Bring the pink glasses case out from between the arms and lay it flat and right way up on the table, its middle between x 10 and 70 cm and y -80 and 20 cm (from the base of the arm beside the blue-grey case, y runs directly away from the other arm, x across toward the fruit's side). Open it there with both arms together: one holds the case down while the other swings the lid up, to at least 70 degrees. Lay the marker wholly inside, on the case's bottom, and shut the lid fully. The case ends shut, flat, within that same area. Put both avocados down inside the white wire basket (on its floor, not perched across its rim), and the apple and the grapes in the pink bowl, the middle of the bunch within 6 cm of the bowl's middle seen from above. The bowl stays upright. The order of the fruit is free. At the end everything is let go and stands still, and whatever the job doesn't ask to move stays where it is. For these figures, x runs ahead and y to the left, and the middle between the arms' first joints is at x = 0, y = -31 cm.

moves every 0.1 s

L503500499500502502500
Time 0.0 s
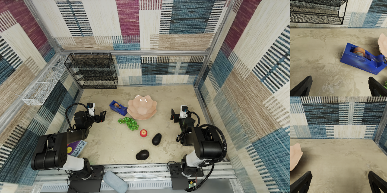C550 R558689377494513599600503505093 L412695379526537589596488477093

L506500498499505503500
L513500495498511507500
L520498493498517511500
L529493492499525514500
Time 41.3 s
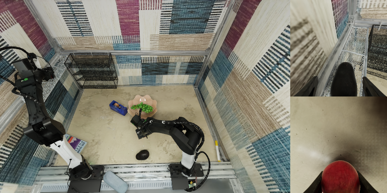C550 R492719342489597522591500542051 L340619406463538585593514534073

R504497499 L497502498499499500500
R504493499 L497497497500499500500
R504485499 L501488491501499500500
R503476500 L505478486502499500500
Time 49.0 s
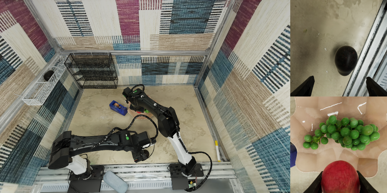C550 R486696380510595528595500467051 L490698306524597511530503405086

R501509499 L509508494496502501500
R501507500 L505507495497501501500
R501504500 L501507497
R500502500 L501507497
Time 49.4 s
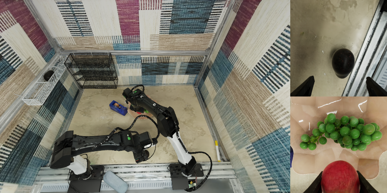C550 R486698380511596527594499467051 L492699306525596509529502404086

L500507497
L500507497498501502500
L500507497498501502500
L500507497498501502500
L499507497498501503500
L499507497498500503500
L499506498
L499505498
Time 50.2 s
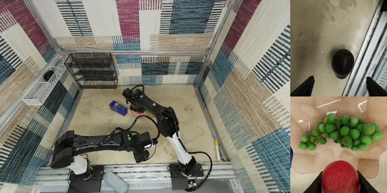C550 R486698380511596527594499467051 L492699305525597509529501404086

L499505498
L499505498
L499505498
L499505498
L499505498
L499505498
L498504498
L498503498
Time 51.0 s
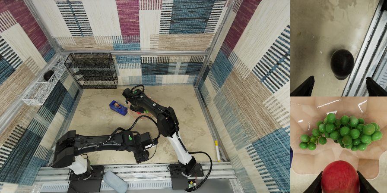C550 R486698380511596527594499467051 L492700305524597508529501404086

L498501499
L498501499
L498501499
L498501499
L498501499
L498501499
L497501499
L497501499
L497501499
R499504501 L498506499500502501500
R499508502 L499511498500503501500
R498517502 L501523497500505501500
R497524503 L502534497500507501500
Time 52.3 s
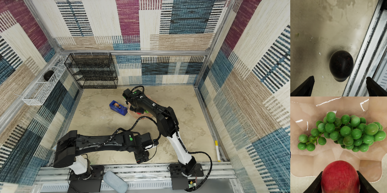C550 R486701380511596527594498467051 L493703305523597507527501404086

R496529503 L502543497500506501500
R496529504 L504543499500505500500
R496525504 L507536500501504498500
R496521505 L508531501501503497500
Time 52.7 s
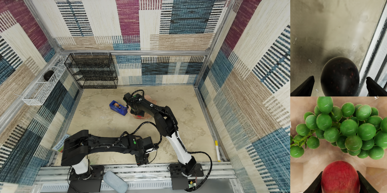C550 R487711379513596525594496467051 L493715304521598505523501403086

R495511505503500502500 L506520501501502496500
R496505505 L503512501501501497500
R497501503502500501515 L501506501501501498494
R499500502501500500515 L500504500500501499494
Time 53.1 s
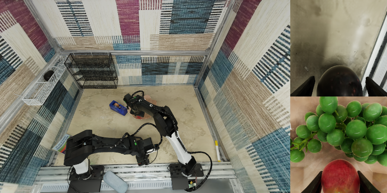C550 R486713381511596527594499467060 L495718304523597506523500403082

R500500501500500500510 L498505500500501500489
L497505500500501500489
L497505500500501500489
L497505500500501500489
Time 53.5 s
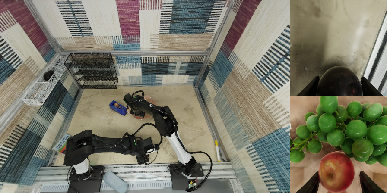C550 R486713381511596527594499467065 L495718304524597506522500403066

L496505500500501500489
L496505500500501501489
L496505500500501501489
L496505500500501501489
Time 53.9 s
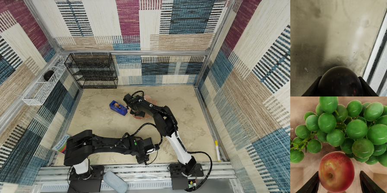C550 R486713381511596527594498467065 L495718304524597506522500402057

L496505500500500501489
L496505500500500501489
L496505500500500501494
L496505500500500501494
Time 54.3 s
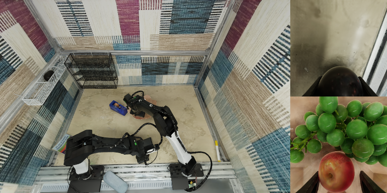C550 R486713381511596527594498467065 L495718304524597506522500402057

L496505500500500501494
L496505500500500501504
R499495501 L496504500
R500491500 L496503500
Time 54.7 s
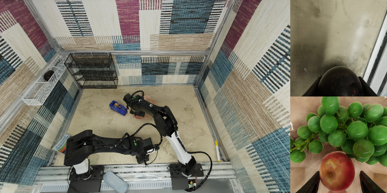C550 R485712381510595528594499467065 L495718304524597506522500402057

R500480500 L496499500
R501470498 L496495500
R502461498 L496486500
R504458496 L496477500
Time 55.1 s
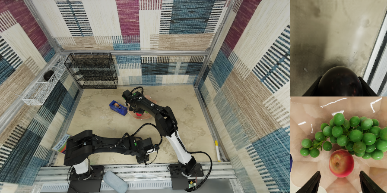C550 R483702383508595530594502467065 L495718304524597506522500402057

R507467493497500497500 L496473500
R508478491496500496500 L498471500
R509494490495500495500 L501474501
R509503491495500495500 L502479502501500497500
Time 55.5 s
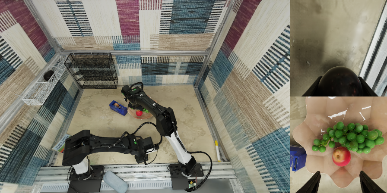C550 R484694383508595530594502467065 L493715304521598505522500402057

R508505493496501496500 L503482502501500497500
R505503495498500498500 L504483502501500497500
R503500497 L504483502501500496500
R503500498 L505483502501500496500
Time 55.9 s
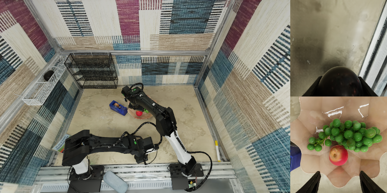C550 R485695382510595528594500467065 L493715304520598505522500402057

R503500497 L505483502501500496500
R503500497 L505483502501500496500
R503500497 L505483502501500496500
R503500497 L505483502501500496500
R503500497 L505483502501500496500
R503500497 L506484502501500496500
R503500497 L505489502501500497500
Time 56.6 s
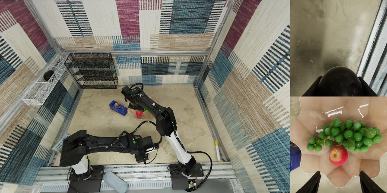C550 R485695382510595528594500467065 L494711304523597505522500402057

R503500497 L502496501
R503500497
R503500497
R503500497 L497496502
R503500497 L495491503
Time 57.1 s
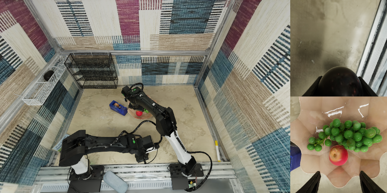C550 R485695382510595528594500467065 L494710304523597505522500402057

R503500497 L486481508502498500500
R503500497 L479472513503496499500
R502500497 L480476514503495499500
R502499497 L474479516504494500500
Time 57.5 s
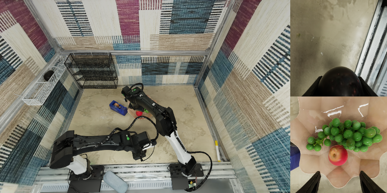C550 R485695382511595528594499467065 L490701307527596508524501403057

R502499498 L468485517504493502500
R502499498 L461484520505492503500
R502498498 L468490515504493503500
R502498498 L469491515505493503500
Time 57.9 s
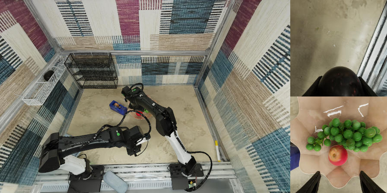C550 R485695382511595528594499467065 L483693312530595514531504405057

R502498498 L467491517505492504500
R502498499 L461487521506490503500
R502498498 L469490518505492503500
R502498498 L470489517505492503500
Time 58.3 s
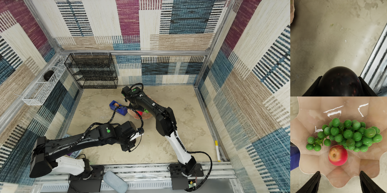C550 R485695382511596528594499467065 L475687317530593521539508408057

R502498498 L469490518505491504500
R502498498 L465484522506489503500
R502498498 L473486518506491502500
R502498498 L474483518506491501500
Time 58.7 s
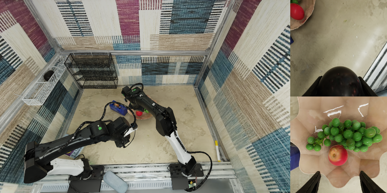C550 R485695382511596528594499467065 L466682322527592528547512413057

R502498498 L475480521507490501500
R502498498 L470474525508488500500
R502498498 L477478520507491500500
R502498494500499499528 L476478519507491500500
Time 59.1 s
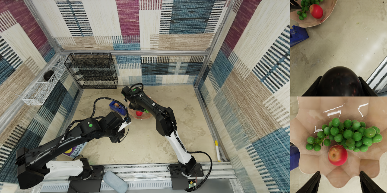C550 R485695381511596527594499467071 L459674328526590536556516419057

R502498490500498499528 L474479520507490501500
R503497488500497500515 L470474524508488500500
R500490491501498502500 L477479519507491500500
R497481484503495504500 L477478518508491500500
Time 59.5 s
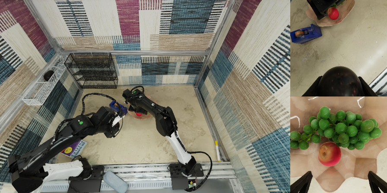C550 R488700378515596523594493467093 L452667333524587544564520426057

R495479476503492504500 L475478519508490501500
R496481466502489504500 L469473523509487500500
R493482475502491504500 L476478519507490500500
R493485473501490504500 L476478518507490500500
